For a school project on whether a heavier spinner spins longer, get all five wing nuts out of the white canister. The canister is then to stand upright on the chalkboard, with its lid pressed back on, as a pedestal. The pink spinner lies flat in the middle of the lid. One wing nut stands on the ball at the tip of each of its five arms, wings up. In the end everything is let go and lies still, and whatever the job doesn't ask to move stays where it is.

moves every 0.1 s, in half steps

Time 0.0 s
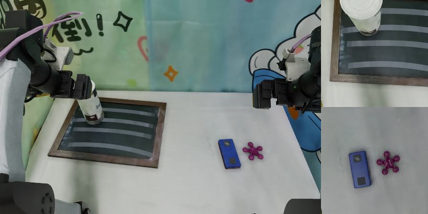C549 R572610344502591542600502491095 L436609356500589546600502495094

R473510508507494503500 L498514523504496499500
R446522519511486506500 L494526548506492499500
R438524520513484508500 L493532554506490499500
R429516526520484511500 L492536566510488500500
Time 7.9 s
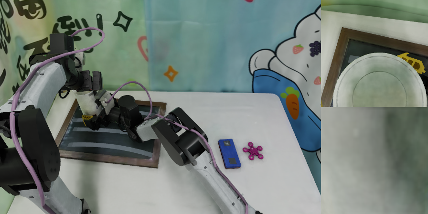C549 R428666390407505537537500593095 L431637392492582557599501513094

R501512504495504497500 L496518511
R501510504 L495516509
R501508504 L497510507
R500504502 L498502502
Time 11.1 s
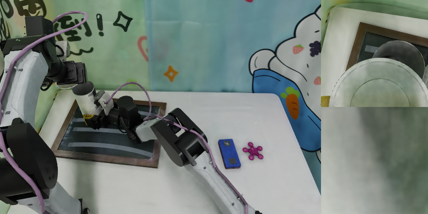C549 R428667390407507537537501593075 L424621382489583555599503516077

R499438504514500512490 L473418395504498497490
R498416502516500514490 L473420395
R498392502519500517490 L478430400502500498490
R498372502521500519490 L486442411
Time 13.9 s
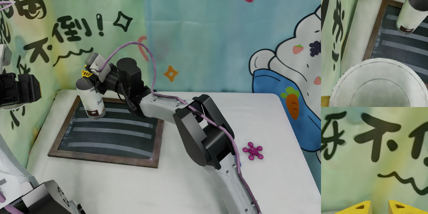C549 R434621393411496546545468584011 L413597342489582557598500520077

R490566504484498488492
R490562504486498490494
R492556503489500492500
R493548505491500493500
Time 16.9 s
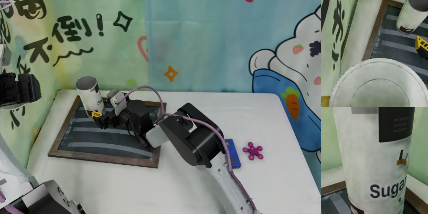C549 R443658388419505558558500581094 L413597342489582557598499521077

R505526491
R502522489
R502524489
R502524489
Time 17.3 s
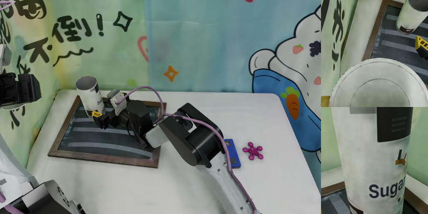C549 R443658388419504559559500581094 L413597342489582557598499521077

R502524489
R503522491
R501514496
R502504498
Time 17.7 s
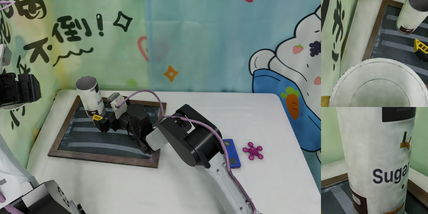C549 R443662387420506559559501580094 L413597342489582557598499521077

hold
hold
hold
hold
R482508513
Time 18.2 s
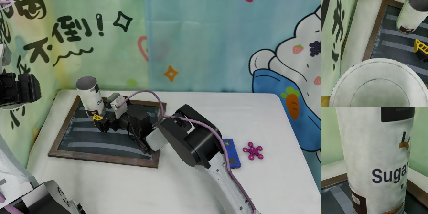C549 R443662387420506559560501580094 L413597342489582557598499521077

R461520524498498498500
R447524535
R447522535
R454518530
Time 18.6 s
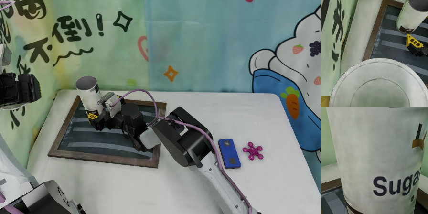C549 R436665391419505559559500581094 L413597342489582557598499521077

R471512521
R477510520
R479508518
R475504520
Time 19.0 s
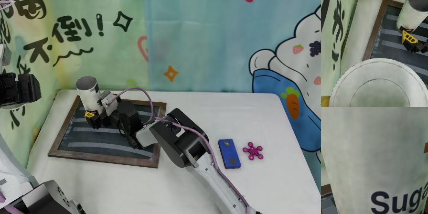C549 R433666394419505559559500581094 L413597342489582557598499521077

R477504518
R478504516
R480506513
R480506513
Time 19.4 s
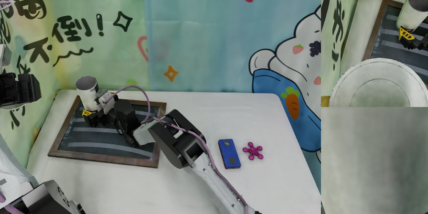C549 R430666396419506559559500581094 L413597342489582557598499521077

R484504513
R487504508
R491502506
R493500505
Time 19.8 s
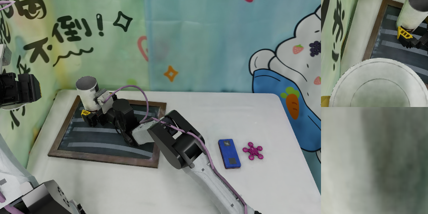C549 R429667397419506559559501581094 L413597342489582557598499521077

R493500505
R495498505
R496500503
hold
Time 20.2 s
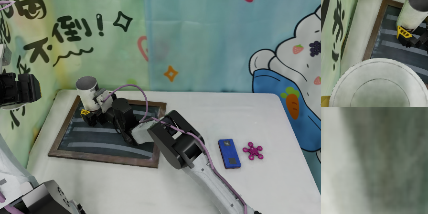C549 R429667397419507559559501581094 L413597342489582557598499521077

hold
hold
hold
hold
R500498500500498500491
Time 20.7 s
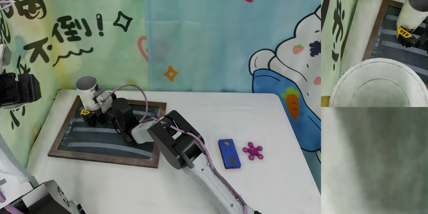C549 R428667397419507559559501581093 L413597342489582557598499521077

R498498500500498500491
R500498500500498500482
R500498500500500500482
R502500500500500500482
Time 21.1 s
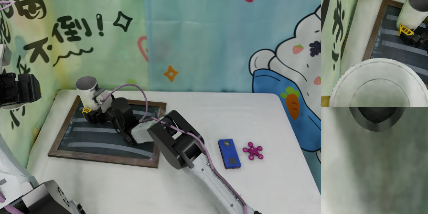C549 R428667397419507559559501581075 L413597342489582557598499521077

R500500500500500500482
R502500500500500500491
R500500500500500500491
R500468502507500507491
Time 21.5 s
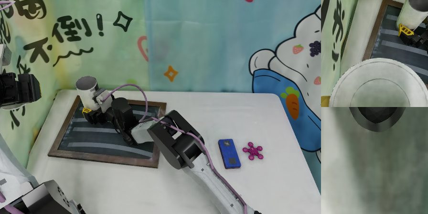C549 R428667397419507559559501581075 L413597342489582557598499521077

R498434502512500512490
R498398502517500518490
R500364502522500521490
R505344505522500513490
R507346505522500513490
R505348503523500515490
R504348501527500518490
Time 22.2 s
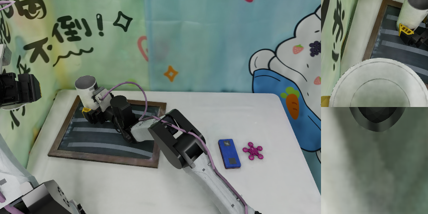C549 R428666397420511559559501581075 L413597342489582557598499521077

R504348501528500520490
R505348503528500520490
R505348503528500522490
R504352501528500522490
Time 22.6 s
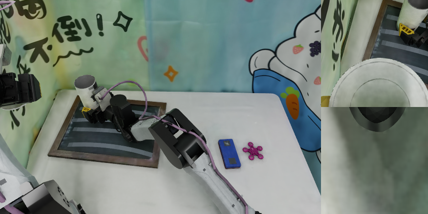C549 R428664397420511558559500581075 L413597342489582557598499521077

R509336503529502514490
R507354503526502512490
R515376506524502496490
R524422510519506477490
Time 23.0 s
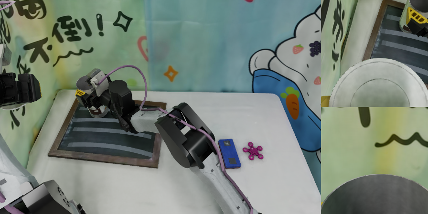C549 R429637397419495559559491580073 L413597342489582557598499521077

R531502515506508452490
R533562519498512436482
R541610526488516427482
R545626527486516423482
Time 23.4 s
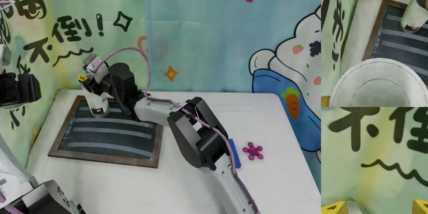C549 R434625398422501562560471575048 L413597342489582557598499521077

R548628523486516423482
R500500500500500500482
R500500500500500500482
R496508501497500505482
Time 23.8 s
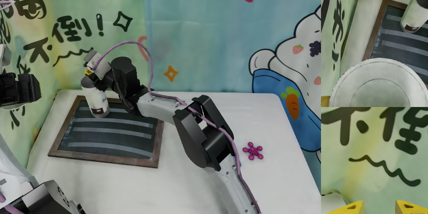C549 R437621400424502565560463571021 L413597342489582557598499521077

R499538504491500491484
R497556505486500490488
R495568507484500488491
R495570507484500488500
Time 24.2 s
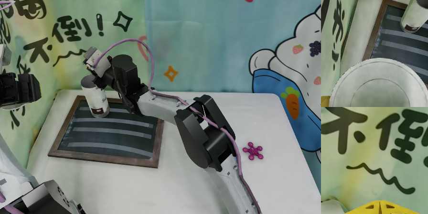C549 R437618400424499565561462570000 L413597342489582557598499521077

R495570507484500486500
R495568507484500486500
R495566505484500488500
R495558505486500490500
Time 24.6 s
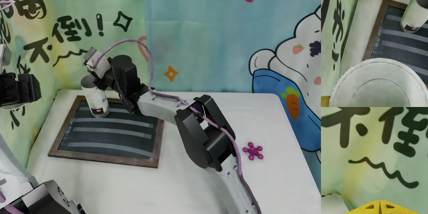C549 R437621400424503565560463571000 L413597342489582557598499521077

R495548505491500493500
R495540505493500495500
R497532505
R498514502
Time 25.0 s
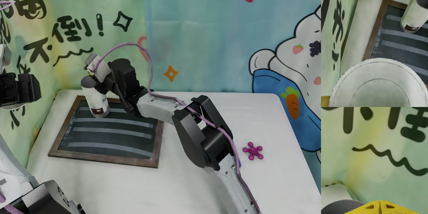C549 R437627400424509565558464573000 L413597342489582557598499521077

hold
R500490500
R500490500
R524502484495500507540
R546514470490500512540
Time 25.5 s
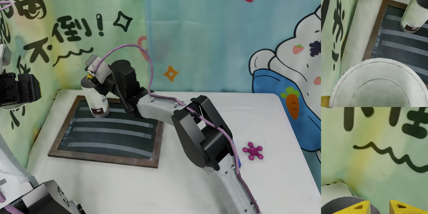C549 R438630399424510565559466574027 L413597342489582557598499521077

R554538459484500517540
R550528457487500520540
R538522472491500518540
R526540475488500516529
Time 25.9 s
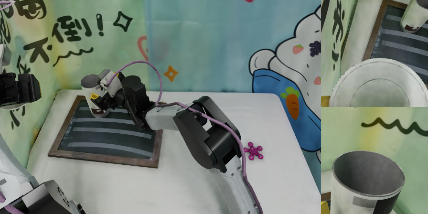C549 R444641393424512564560477576086 L413597342488582557598499521077

R519534479489500522513
R516522483493500521505
R510542486491498520500
R506556487491498518500
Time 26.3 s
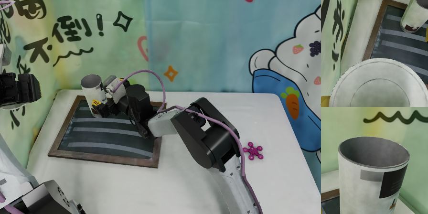C549 R446645391423508563562486577094 L413597342488582557598499521077

R506566487488498516500
R506550489491500509500
R505534491493500509500
R503520491498500511500
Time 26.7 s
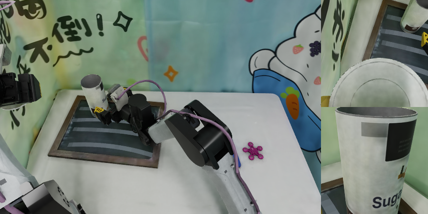C549 R446654390422508563562494578094 L413597342488582557598499521077

R503526493498500511500
R503536491495500507500
R505536491495500505500
R505528491494500503500
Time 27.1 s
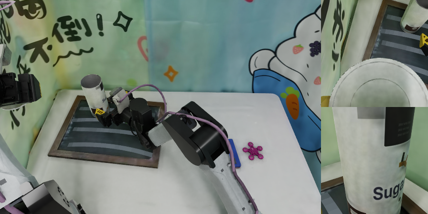C549 R446657390422507563563497578094 L413597342488582557598499521077

R503524493497500505500
R503526493497500505500
R503530491
R503522491
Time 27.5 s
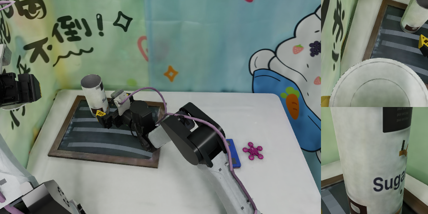C549 R446660390422506563563500578094 L413597342488582557598499521077

R503512493
R503508493
R503510493
R503510493
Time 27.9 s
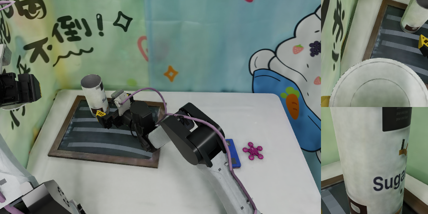C549 R446660390422505563563501578094 L413597342488582557598499521077

R503512493
R503512493
R501510494
R499506496
